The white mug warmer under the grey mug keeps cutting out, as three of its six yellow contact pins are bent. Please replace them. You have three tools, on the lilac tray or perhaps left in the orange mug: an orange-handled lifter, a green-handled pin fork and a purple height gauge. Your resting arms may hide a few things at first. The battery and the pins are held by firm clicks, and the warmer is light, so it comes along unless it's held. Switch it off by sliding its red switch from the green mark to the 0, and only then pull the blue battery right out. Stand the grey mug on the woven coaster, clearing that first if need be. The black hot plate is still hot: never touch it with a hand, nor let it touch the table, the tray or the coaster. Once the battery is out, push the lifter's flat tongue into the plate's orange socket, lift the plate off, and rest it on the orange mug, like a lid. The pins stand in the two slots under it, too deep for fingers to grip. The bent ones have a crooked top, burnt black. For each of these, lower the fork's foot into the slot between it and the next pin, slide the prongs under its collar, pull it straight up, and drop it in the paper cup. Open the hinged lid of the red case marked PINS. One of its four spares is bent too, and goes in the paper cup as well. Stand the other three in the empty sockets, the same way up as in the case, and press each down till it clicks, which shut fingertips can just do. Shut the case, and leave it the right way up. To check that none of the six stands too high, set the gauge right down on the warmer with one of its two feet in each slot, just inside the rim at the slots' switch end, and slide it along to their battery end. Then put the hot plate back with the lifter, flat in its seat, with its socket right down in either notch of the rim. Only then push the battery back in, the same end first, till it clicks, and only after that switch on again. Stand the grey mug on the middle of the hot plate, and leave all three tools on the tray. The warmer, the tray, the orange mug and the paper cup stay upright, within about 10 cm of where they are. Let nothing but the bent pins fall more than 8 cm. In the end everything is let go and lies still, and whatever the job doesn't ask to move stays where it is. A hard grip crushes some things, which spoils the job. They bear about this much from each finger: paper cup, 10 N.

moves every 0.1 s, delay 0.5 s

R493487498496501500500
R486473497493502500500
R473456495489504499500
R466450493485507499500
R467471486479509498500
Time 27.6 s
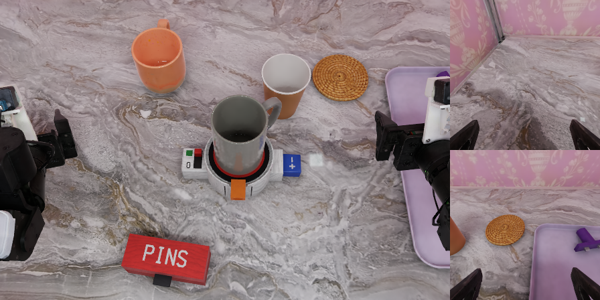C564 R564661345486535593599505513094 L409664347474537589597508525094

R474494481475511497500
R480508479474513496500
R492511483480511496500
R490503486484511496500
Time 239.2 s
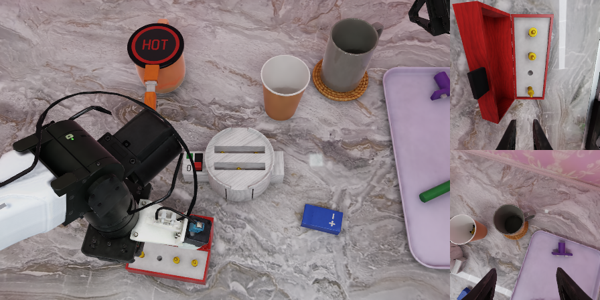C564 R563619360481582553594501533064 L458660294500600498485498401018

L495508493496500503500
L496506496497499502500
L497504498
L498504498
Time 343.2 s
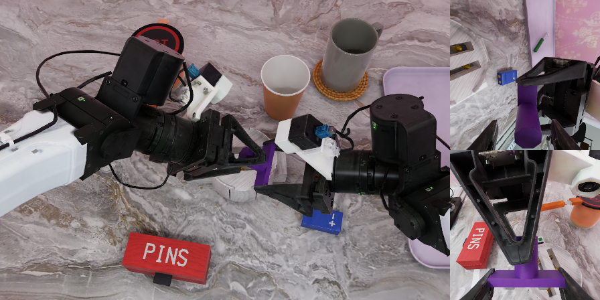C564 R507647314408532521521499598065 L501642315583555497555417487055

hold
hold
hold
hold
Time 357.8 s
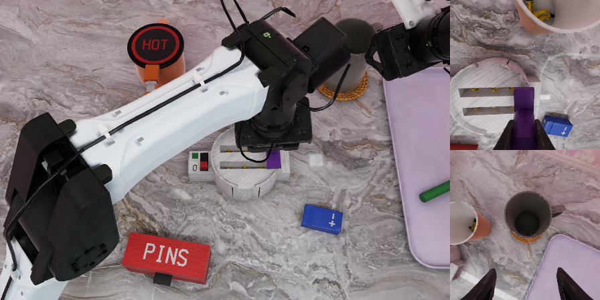C564 R553639358476582552591501542064 L510657330511598514599488503021

L518494494501492491490
L519498494500492492490
L522500494500492491490
L528502492500492490490
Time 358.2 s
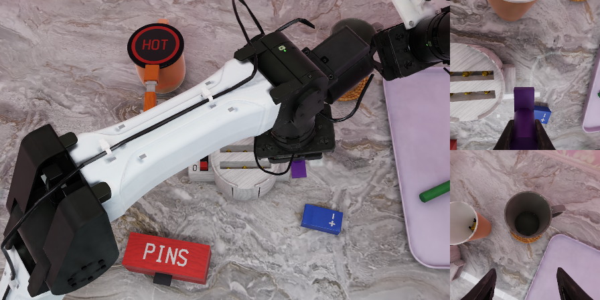C564 R553639358476582552591501542064 L521654324522597514597477503021

L520505495500493493490
L522509494499493493490
L524510495499492493490
L530510494499492491490
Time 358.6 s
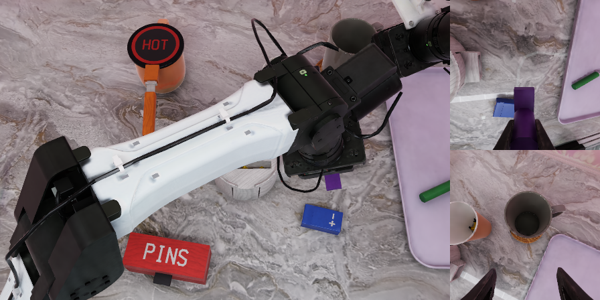C564 R553639358476582552591501542064 L532653319534593515593465506021

L521508499500492493490
L524505498500493492490
L527503498500492490490
L533505497500492489490
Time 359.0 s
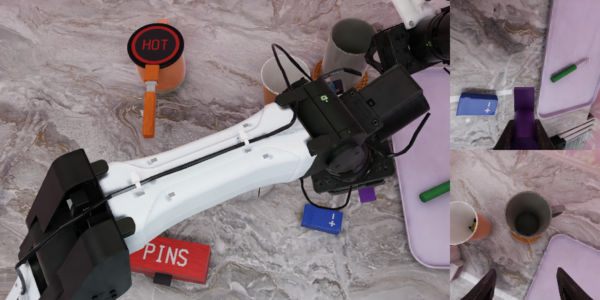C564 R553639358476582552591501542064 L543654314544588515588454508021

L525504500501492492490
L528501500501492491490
L529495502501492489490
L530492504502492488490
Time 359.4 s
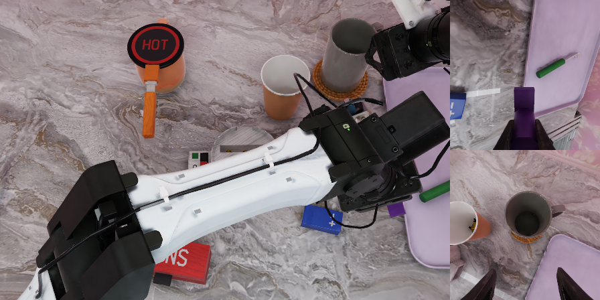C564 R553639358476582552591501542064 L553657310552584514583446512021

L526493505502492490490
L518493507502492493490
L514493510503492494490
L510493512503492495490
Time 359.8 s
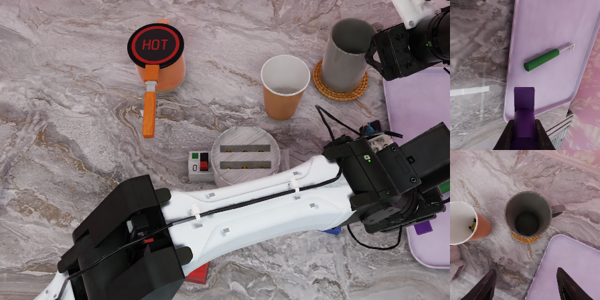C564 R553639358476582552591501542064 L563661305559580514578440515021

L509493513503492495490
L508494513503493496490
L506494512503493496490
L506494512503494497490
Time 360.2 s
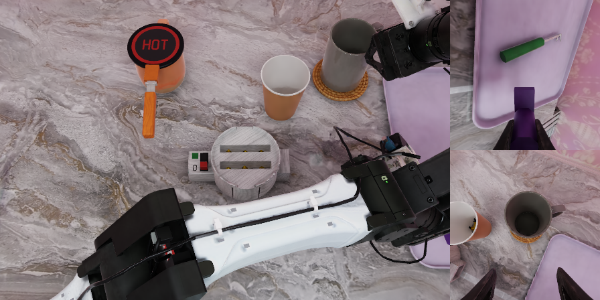C564 R553639358476582552591501542064 L572662301566574514572433518021

L505494512503494497490
L505495512503494497490
L502495513503494498490
L500494514503494499490
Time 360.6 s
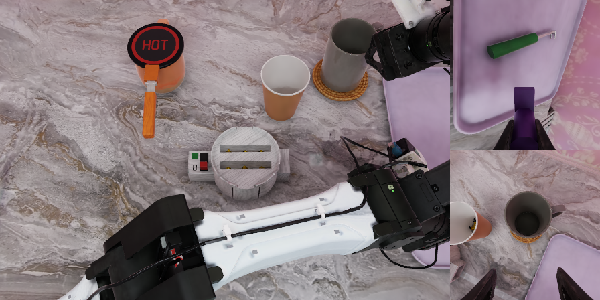C564 R553639358476582552591501542064 L576662300569571515568430520021

L498493515503494499490
L497492515504494500490
L496493515504494500490
L496493515503494500490
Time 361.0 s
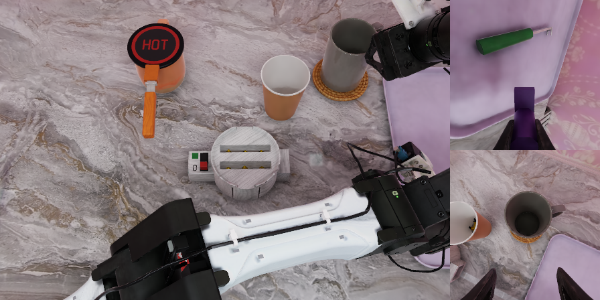C564 R553639358476582552591501542064 L579663299571569515566428520021

L496493513503495500490
L498493509502497500490
L498495505
L499495503
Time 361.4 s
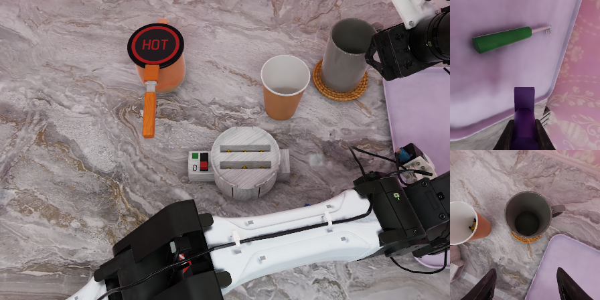C564 R553639358476582552591501542064 L580663300571568516565427520021

L497499502
L497499501
L498499501
L498499501
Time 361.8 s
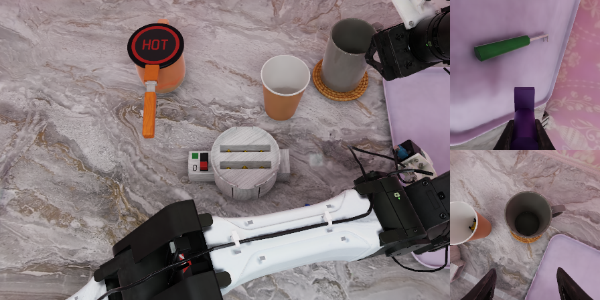C564 R553639358476582552591501542064 L580662301571568520565426521021

L499498501
L499498501
L499498501
L500497500
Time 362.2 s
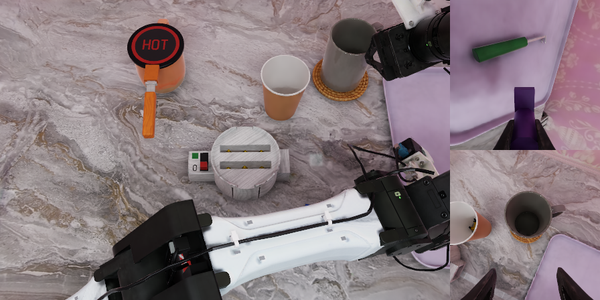C564 R553639358476582552591501542064 L579661302571568521565426521021

L500497500
L501497499
L501497499
L505506501501500496490
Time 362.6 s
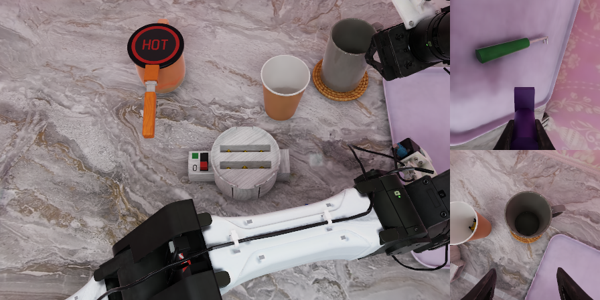C564 R553639358476582552591501542064 L579662302570568521565427521021

L509514503502500494490
L512522504502500492490
L513524504502500492490
L513525505502500492490
L510525504501500495490
L506531502
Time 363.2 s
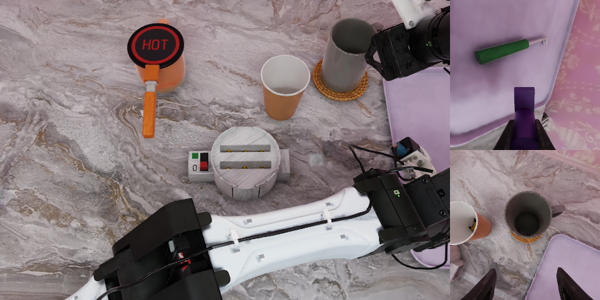C564 R553639358476582552591501542064 L579662302571567521564426521021

L504533501500500499490
L503534501
L502535501
L501535500
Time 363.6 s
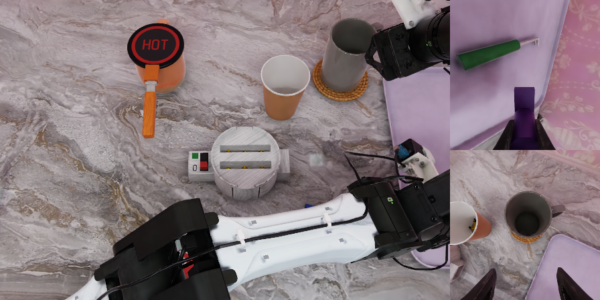C564 R553639358476582552591501542064 L583663304576560523558420519021

L500535500
L499533500
L498531499
L497530499
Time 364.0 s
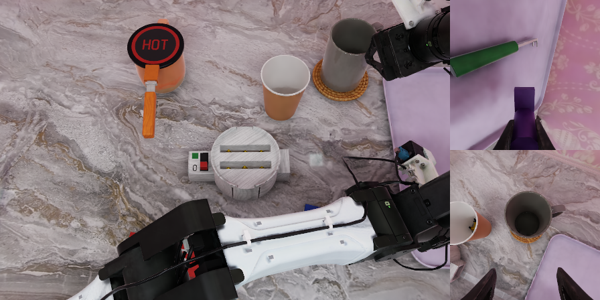C564 R553639358476582552591501542064 L584665304578558523555418518021

L498528499
L498527499
L498526499
L498526499
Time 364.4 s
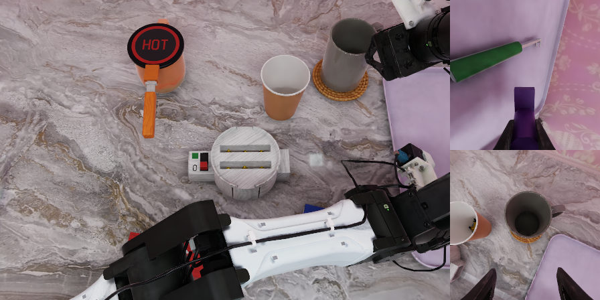C564 R553639358476582552591501542064 L585667304579557523554418518021

L498525499
L498518499
L499506500
hold
